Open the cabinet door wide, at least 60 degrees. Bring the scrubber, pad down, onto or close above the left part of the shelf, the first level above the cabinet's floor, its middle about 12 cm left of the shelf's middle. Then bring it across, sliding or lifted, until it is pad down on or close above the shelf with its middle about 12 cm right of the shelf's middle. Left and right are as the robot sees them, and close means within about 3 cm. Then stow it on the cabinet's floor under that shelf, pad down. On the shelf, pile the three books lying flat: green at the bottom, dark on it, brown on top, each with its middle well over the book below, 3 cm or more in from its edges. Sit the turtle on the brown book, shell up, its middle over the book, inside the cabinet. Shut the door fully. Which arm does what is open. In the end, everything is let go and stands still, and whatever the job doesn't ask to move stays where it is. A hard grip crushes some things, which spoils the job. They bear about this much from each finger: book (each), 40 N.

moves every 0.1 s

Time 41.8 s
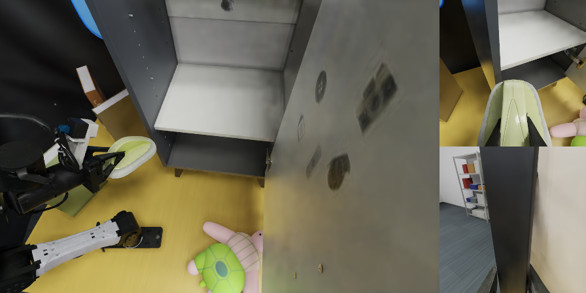C557 R533586252411503454455502589028 L440614321557542571580492440020

R501503498 L536494510494505495490
R501503498 L535491515497501495490
R501503498 L538491519499499496490
R501503497 L528498513
R501503498 L525503519500495501490
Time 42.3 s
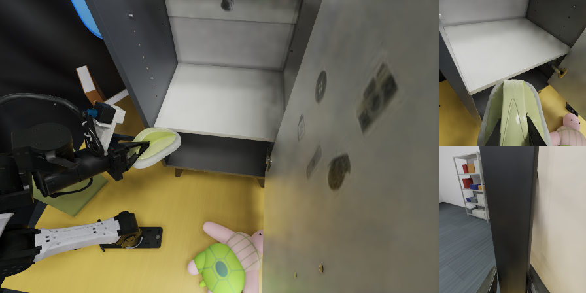C557 R533586252411503454454502589028 L455610325564538566575487435020

R501503498 L525502527502490501490
R500503498 L530505532503488502490
R500503498 L530510538504484504490
R500503498 L525510541506481504490
R500503498 L515508536505481504490
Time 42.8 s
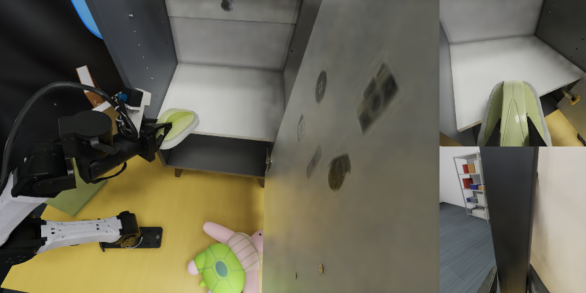C557 R533586252411503454454502589028 L467607338555532577583490445020

R500503498 L510509537506479504490
R500503498 L508507541508477503490
R500503498 L504509532506482503490
R500503498 L499513534505481506490
R500503498 L496512538506479505490
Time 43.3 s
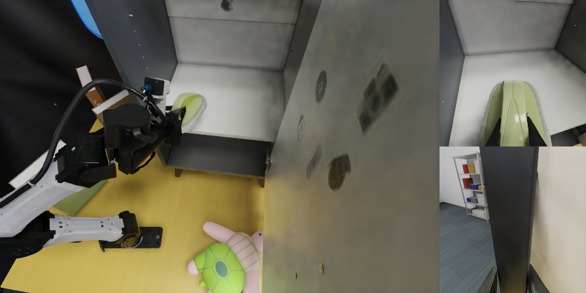C557 R533586252411503454454502589028 L472607350539524589592493462020

R500503498 L494513543506478506490
R500503498 L493518542505478508490
R500503498 L493521539503482508490
R500503498 L493524537501485508490
R500503498 L490521533500488506490
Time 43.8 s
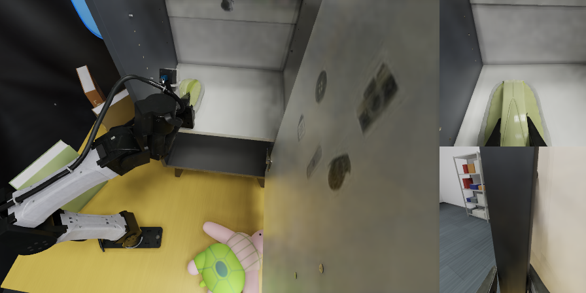C557 R533586252411503454454502589028 L472610366518518597598498482020

R500503498 L492519530499490505490
R500503498 L494519524498493504490
R500503498 L496518520498495504490
R500503498 L497517517499496503490
R500503498 L498517516499497503490
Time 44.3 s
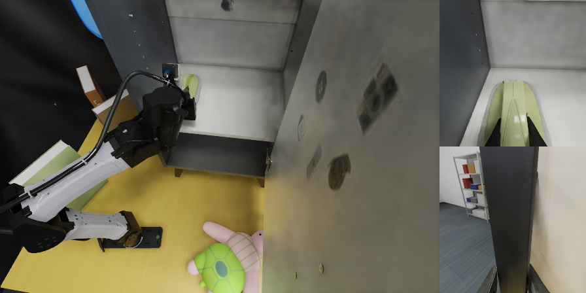C557 R533586252411503454454502589028 L471612373511518598599499489020

R500503498 L498519515498497504490
R500503498 L498518513497498504490
R500503498 L499517512498498503490
R500503498 L499517512498498503490
R500503498 L499518512498499503490
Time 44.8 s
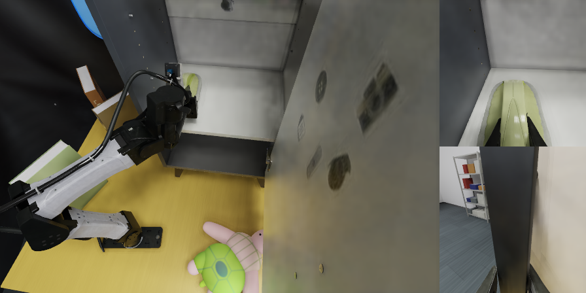C557 R533586252411503454454502589028 L471614376509518598600499491020

R500503498 L498517510497499503490
R500503498 L498515508498499503490
R500503498 L498513507498499503490
R500503498 L498513506498499503490
R500503498 L497513506498498503490
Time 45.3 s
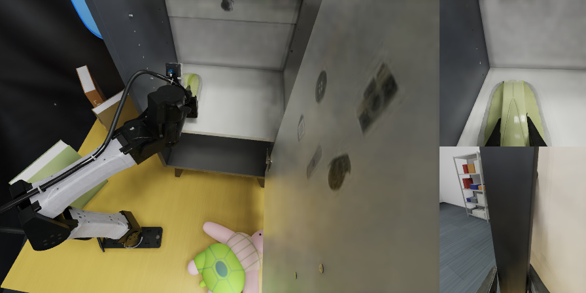C557 R533586252411503454454502589028 L471615377510518598600500490020

R500503498 L497513506498498503490
R500503498 L498511505498499502490
R500503498 L499507503
R500503498 L499503501
R500503498 L500503500
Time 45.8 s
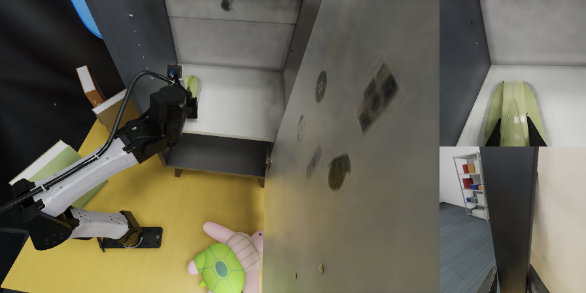C557 R533586252411503454454502589028 L470618378508519598600501491020

R500503498 L500503500
R500503498 L500503500
R500503498 L500503500
R500503498 L500502500
R500503498 L500502500
R500503498 L500502500
R500503498 L500502500
R500503498 L500502500
R500503498
R500503498
R500503498
R500503498
R500503498
R500503498
R500503498
R500503498 L515502499500501501490
R500503498 L529502499499503501490
R500503498 L542501497500505501490
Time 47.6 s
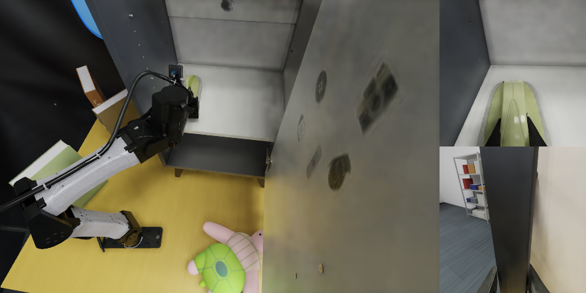C557 R533586252411502454454502589028 L472618379508519598600502491020

R500503498 L551498493500507500490
R500503498 L546500491500507500490
R500503498 L546501489499507500490
R500503498 L549501488499508500490
R500503498 L546501489500508500490
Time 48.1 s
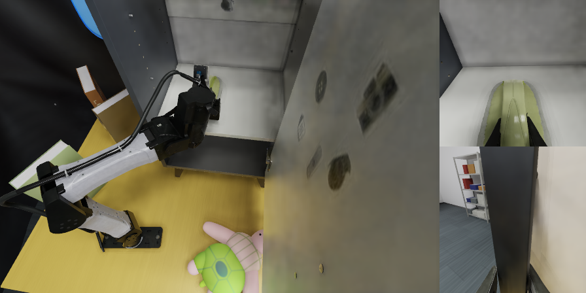C557 R533586252411502454454502589028 L488618377514519597599502485020

R500503498 L547501489500508500490
R500503498 L551501489499508500490
R500503498 L549501490499508500490
R500503498 L550501489500508499490
R500503498 L552501488500509499490
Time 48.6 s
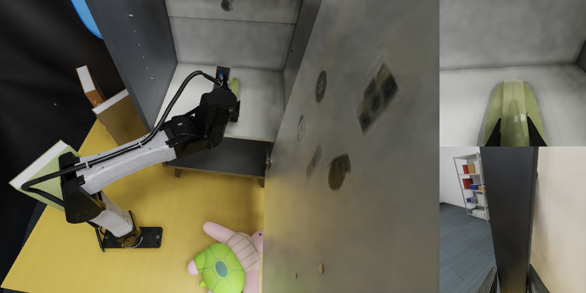C557 R533586252411502454454502589028 L503618376521519596598502478020

R500503498 L550502487499509500490
R500503498 L548502487499508500490
R500503498 L545501488499508500490
R500503498 L542502488500508499490
R500503498 L534502488500507499490
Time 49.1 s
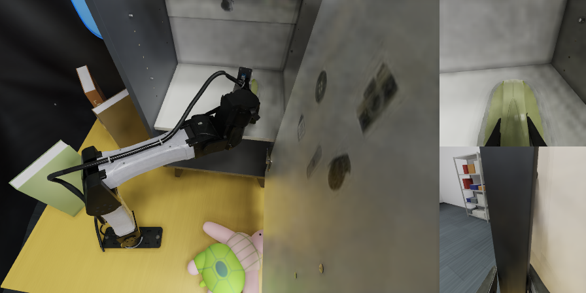C557 R533586252411502454454502589028 L515618375526519595596502473020

R500503498 L532502488500507500490
R500503498 L532502488499507500490
R500503498 L531502489499506500490
R500503498 L528502489500506500490
R500503498 L526502489500506500490
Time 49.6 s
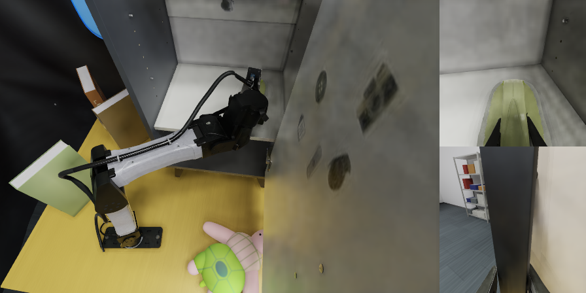C557 R533586252411502454454502589028 L521618374528519594596502471020

R500503498 L526502489500506500490
R500503498 L527502488500506500490
R500503498 L527502488499506500490
R500503498 L523502489499506500490
R500503498 L520502489500505500490
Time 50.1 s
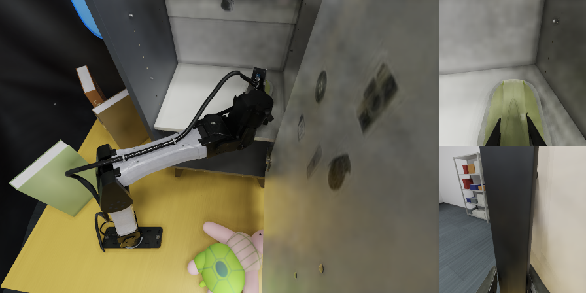C557 R533586252411502454454502589028 L524618374530520593595502469020

R500503498 L518502489500505500490
R500503498 L518502490500505500490
R500503498 L518502490500505500490
R500503498 L518502489500505500490
R500503498 L515502491500504500490
R500503498 L510502494499503500490
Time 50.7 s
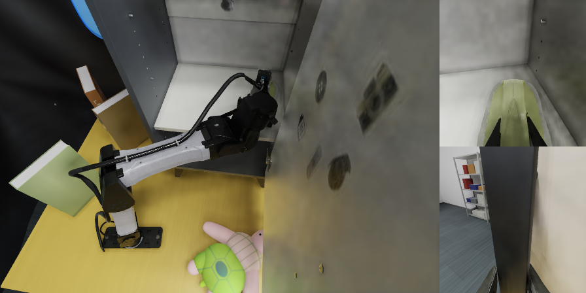C557 R533586252411502454454502589028 L527618372533519593594502467020

R500503498 L506502498
R500503498 L503502499
R500503498
R500503498
R500503498
R500503498 L492492488
R500503498 L484482476500500499490
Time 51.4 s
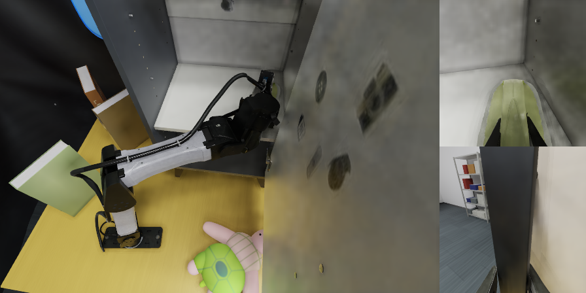C557 R533586252411502454454502589028 L528618370534520592594502465020

R500503498 L479479465501500499490
R500503498 L475478460502500498490
R500503498 L471479465503498496490
R500503498 L467479467504496495490
R500503498 L464478468504495494490
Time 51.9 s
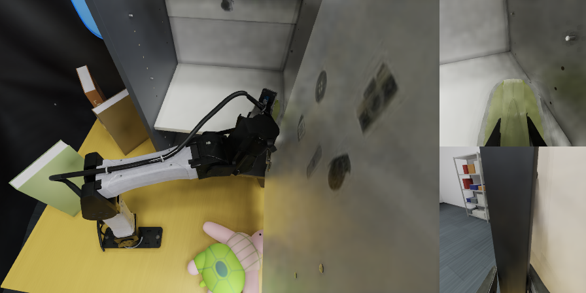C557 R533586252411502454454502589028 L527617352541523588590506457020

R500503498 L463478467504495493490
R500503498 L461478467505495492490
R500503498 L460479468505495492490
R500503498 L460480469505495492490
R500503498 L460483470505495491490
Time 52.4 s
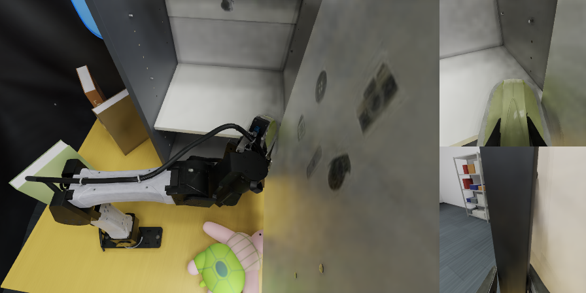C557 R533586252411502454454502589028 L521617334546520587587509452020

R500503498 L460486471505495491490
R500503498 L461489471504496491490
R500503498 L468488484503495491490
R500503498 L468494488503494492490
R500503498 L466501487503495492490
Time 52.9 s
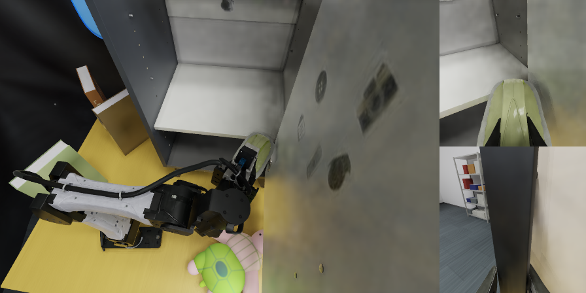C557 R533586252411502454454502589028 L515621319551515585584511447020

R500503498 L464507481503496493490
R500503498 L468497490502494491490
R500503498 L467498501501492488490
R500503498 L465506508500491487490
R500503498 L464514509499492489490
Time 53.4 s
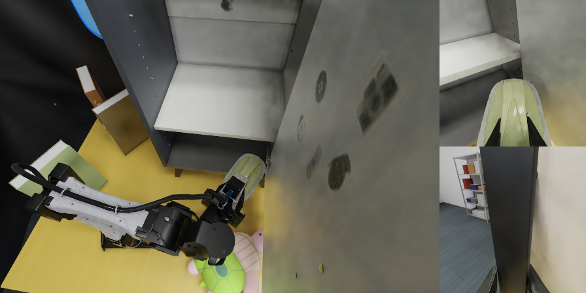C557 R533586252411502454454502589028 L510633311554515583582514444020

R500503498 L466517514498492490490
R500503498 L469517519497491489490
R500503498 L471517522497491489490
R500503498 L474518526497490490490
R500503498 L475518530496490491490
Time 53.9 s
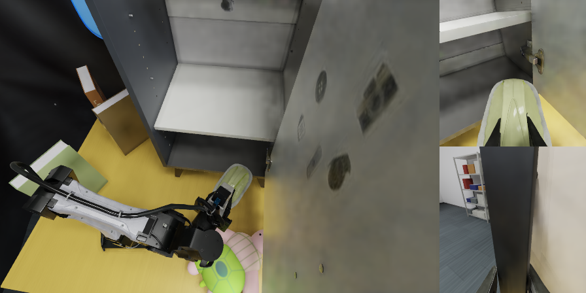C557 R533586252411502454454502589028 L503649314553517583582515445020

R500503498 L476517533496490491490
R500503498 L478516534495490490490
R500503498 L480516536495490491490
R500503498 L484509531496491491490
R500503498 L488503531497492491490
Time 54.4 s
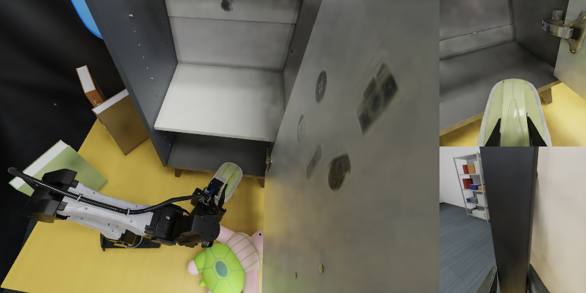C557 R533586252411502454454502589028 L499662323548522585585510449020

R500503498 L492499532498493491490
R500503498 L496496535499493493490
R500503498 L500495534501495496490
R500503498 L503492534502496496490
R500503498 L503492535502496497490
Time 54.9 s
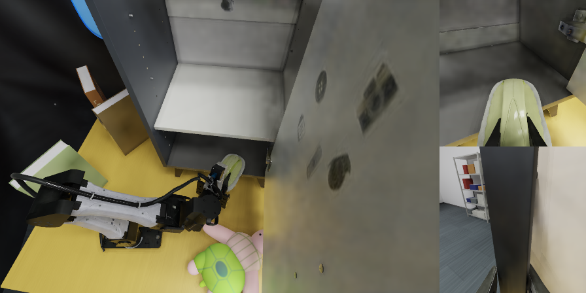C557 R533586252411502454454502589028 L502665334547523585587503451020

R500503498 L503493537502496498490
R500503498 L506491538502496497490
R500503498 L508487539503496495490
R500503498 L511488540503497496490
R500503498 L510489539502497498490
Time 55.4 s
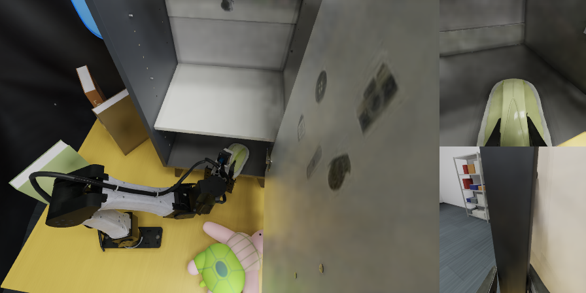C557 R533586252411502454454502589028 L507667347545522586588502453020

R500503498 L508490536502498499490
R500503498 L505490530502498499490
R500503498 L503492526502498498490
R500503498 L501492524502497498490
R500503498 L499493522502497499490
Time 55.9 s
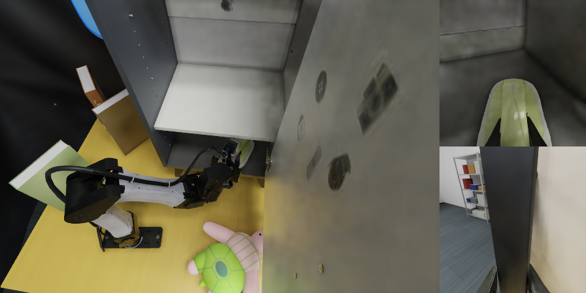C557 R533586252411502454454502589028 L511667355546522586588501452020

R500503498 L497494520502497499490
R500503498 L496494519502496499490
R500503498 L494494516502496499490
R500503498 L494494517502496499490
R500503498 L494495518501496500490
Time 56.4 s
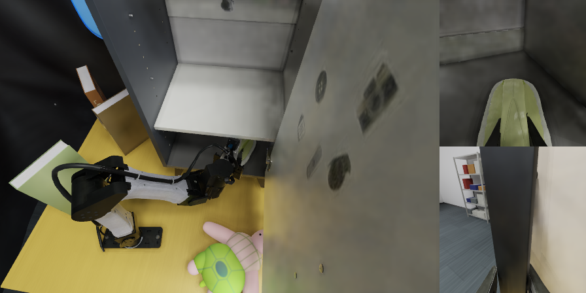C557 R533586252411502454454502589028 L513667358547521586587501451020

R500503498 L495495519501496500490
R500503498 L493495517501495500490
R500503498 L491495514501495499490
R500503498 L490495512502495499490
R500503498 L490495512502496500490
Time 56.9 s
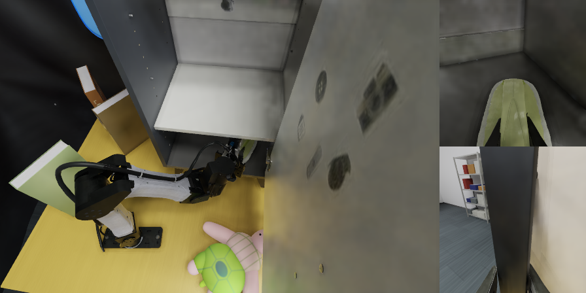C557 R533586252411502454454502589028 L514667359547521586587501451020

R500503498 L490496512501495500490
R500503498 L489496512501495500490
R500503498 L490495511501495500490
R500503498 L491496508501496500490
R500503498 L492496507501496499490
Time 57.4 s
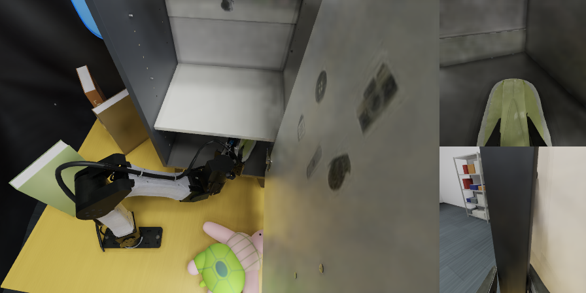C557 R533586252411502454454502589028 L514667361547521586588501452020

R500503498 L493496506501497499490
R500503498 L494496504501497500490
R500503498 L496496502
R500503498 L497496501
R500503498 L497496501
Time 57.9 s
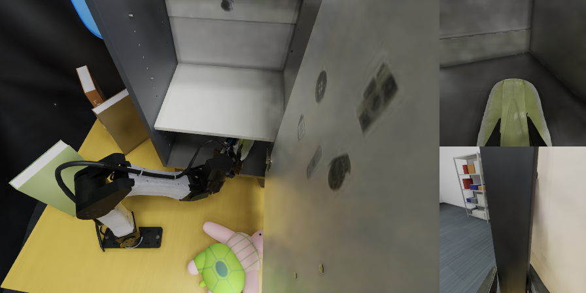C557 R533586252411502454454502589028 L512667362545521587589502454020

R500503498 L498496500
R500503498 L499496500
R500503498 L500497500
R500503498 L500497499
R500503498 L501497499
R500503498 L501497499
R500503498 L501497499
R500503498 L501497499
R500503498 L501497499
R500503498 L501498499
R500503498 L501498499
R500503498 L501498499500501498532
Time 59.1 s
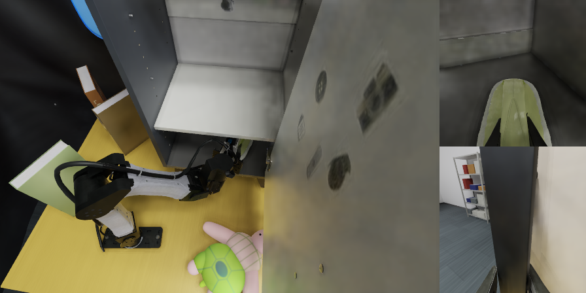C557 R533586252411502454454502589028 L512667362544521587589503455024

R500503498 L501498499500501499532
R500503498 L501498499500501499523
R500503498
R500503498
R500503498
R500503498 L497499498
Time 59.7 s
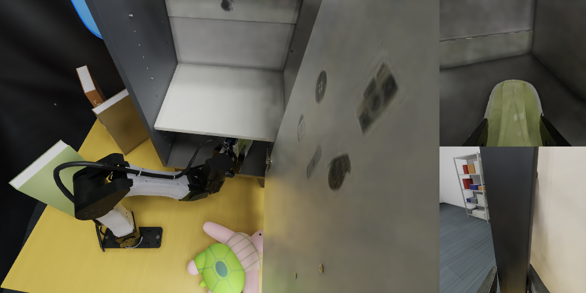C557 R533586252411502454454502589028 L511667362544521587589502455051

R500503498 L492498496
R500503498 L486497484501500498500
R500503498 L483498472
R500503498 L485499471
R500503498 L486497466500500498500
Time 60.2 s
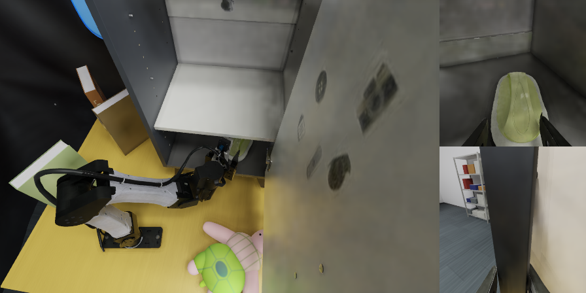C557 R533586252411502454454502589028 L506665355546519587588502453051

R500503498 L483497465
R500503498 L483497466499498497500
R500503498 L479494469498496495500
R500503498 L475493470497495493500
R500503498 L476492475497495492500
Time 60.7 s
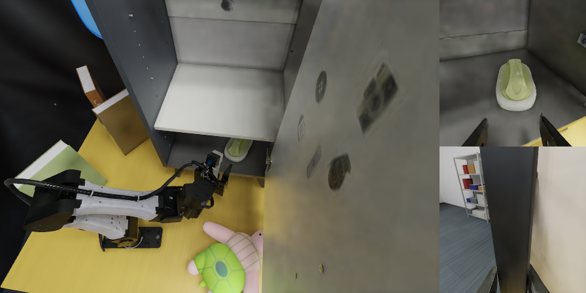C557 R533586252411502454454502589028 L498662341547519586588499452051

R500503498 L470491484495493489500
R500503498 L463493491492492488500
R500503498 L469494495492493488500
R500503498 L470491497491493485500
R500503498 L467494498490493486500
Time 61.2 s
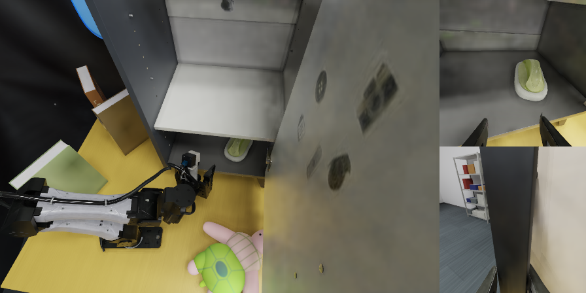C557 R533586252411502454454502589028 L484658337543521588590486459051

R500503498 L472494499491494486500
R500503498 L471492501490493484500
R500503498 L467495502489493486500
R500503498 L470493503490493486500
R500503498 L470487503490493483500
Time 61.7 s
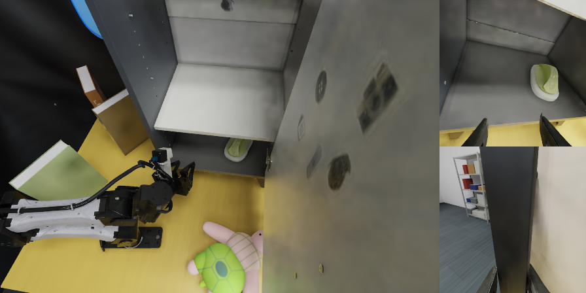C557 R533586252411502454454502589028 L469656337539525589590468469051

R500503498 L469487503490493484500
R500503498 L470483502490493482500
R500503498 L469480502490492481500
R500503498 L466482502490491482500
R500503498 L467482502491491483500
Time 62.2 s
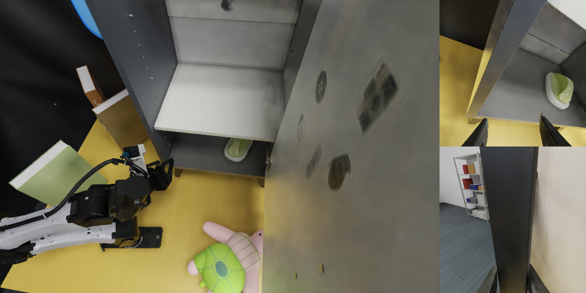C557 R533586252411502454454502589028 L453654338532530590587453485051

R500503498 L467482502491490483500
R500503498 L465483501490489484500
R500503498 L473485500491491486500
R500503498 L474484499492490485500
R500503498 L472485499491488486500
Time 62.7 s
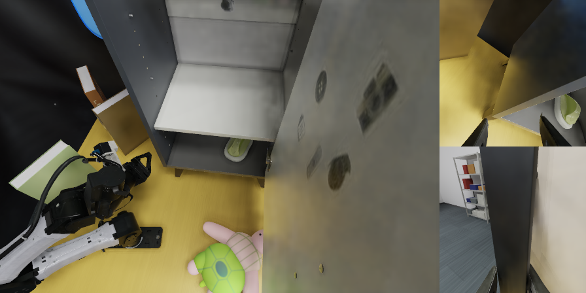C557 R533586252411502454454502589028 L436651339519537591579440508051

R500503498 L469483498491485485500
R500503498 L473481497492485484500
R500503498 L478483496493485484500
R500503498 L480484497493485485500
R500503498 L482486498492485485500
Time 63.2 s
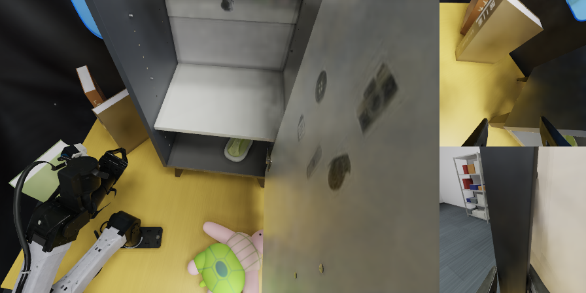C557 R533586252411502454454502589028 L420645337496543590561430536051

R500503498 L482487499492484486500
R500503498 L484487499493485485500
R500503498 L483487499494485485500
R500503498 L482487499495484485500
R500503498 L483488500496486486500
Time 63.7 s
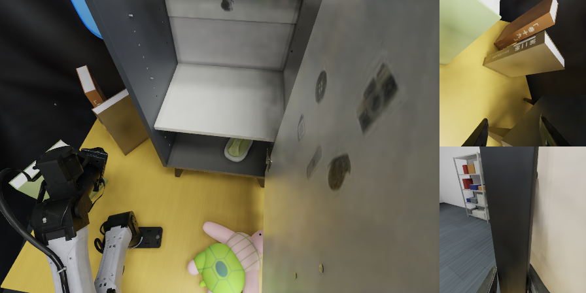C557 R533586252411502454454502589028 L407642333475553581532426559051

R500503498 L481488501496486486500
R500503498 L477488500496485487500
R500503498 L475488499497485487500
R500503498 L472489497497485487500
R500503498 L468489494498485487500
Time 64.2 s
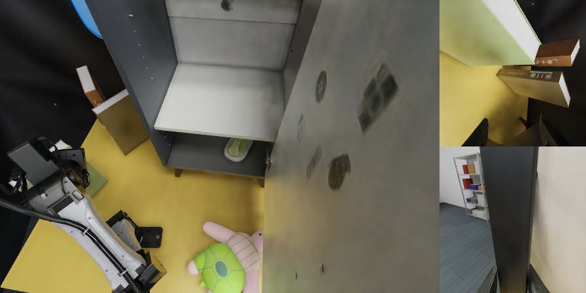C557 R533586252411502454454502589028 L395641329462564566497427569051

R500503498 L466490493499486487500
R500503498 L477491498501493491500
R500503498 L478491496502495492500
R500503498 L474492491502493491500
R500503498 L472492491501493492500
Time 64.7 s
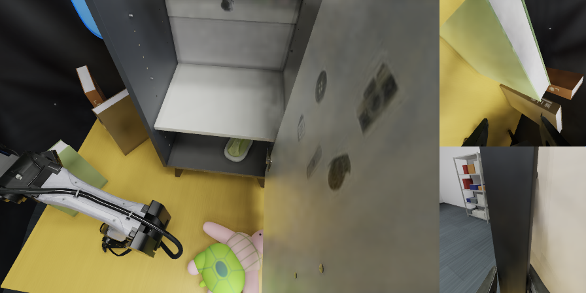C557 R533586252411502454454502589028 L383640323459572557471431566051

R500503498 L470495489502494492500
R500503498 L469495485503492492500
R500503498 L467495482503492492500
R500503498 L467498481503493491500
R500503498 L467500478504493491500
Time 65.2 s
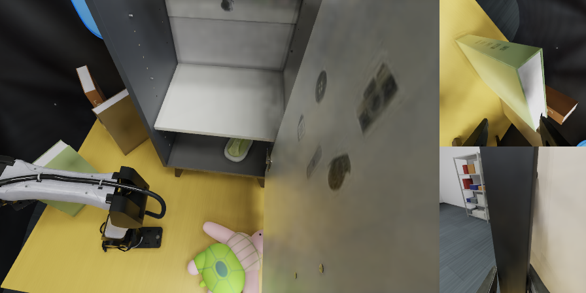C557 R533586252411502454454502589028 L370641314462577551450437559051

R500503498 L467502476504492491500
R500503498 L478498485504496495500
R500503498 L478503487504496493500
R500503498 L475506486505496492500
R500503498 L472510485505495490500
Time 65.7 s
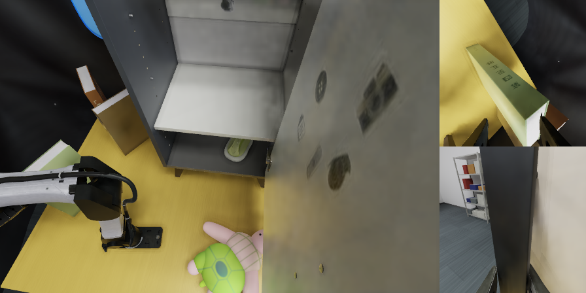C557 R533586252411502454454502589028 L360646305468580550435443550051

R500503498 L475521489506496486500
R500503498 L479526494506497484500
R500503498 L485519497505498488500
R500503498 L488524499505499486500
R500503498 L491530501506499483500
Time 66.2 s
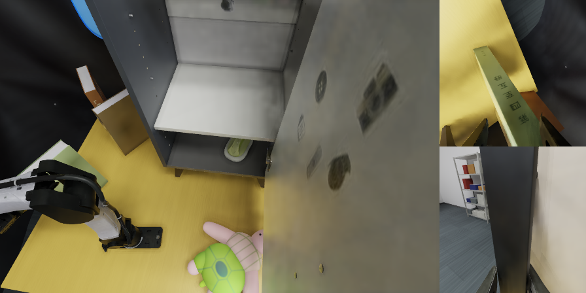C557 R533586252411502454454502589028 L354655302481582553424453545051

R500503498 L492530502506499483500
R500503498 L495535504506499480500
R500503498 L497538505507499479500
R500503498 L499534506506499481500
R500503498 L500537508506500479500
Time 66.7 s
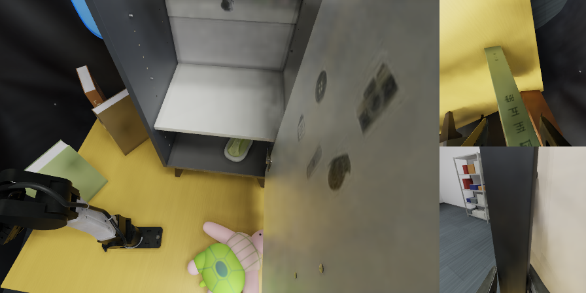C557 R533586252411502454454502589028 L353669302499581558415469543051

R500503498 L500537509506500479500
R500503498 L501535508506500481500
R500503498 L503532510505500482500
R500503498 L502526510505500484500
R500503498 L502525511504500485500
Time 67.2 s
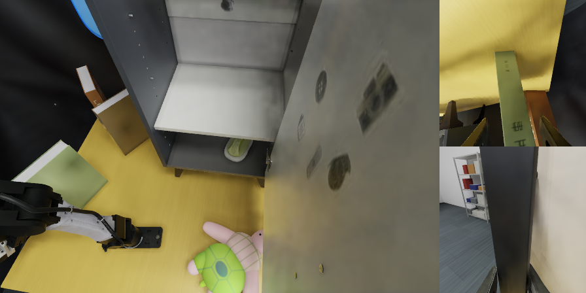C557 R533586252411502454454502589028 L353680302516577562411484542051

R500503498 L503523510504500486500
R500503498 L503516510503500489500
R500503498 L502514509503500489500
R500503498 L502514509503499490500
R500503498 L502514509503499489500
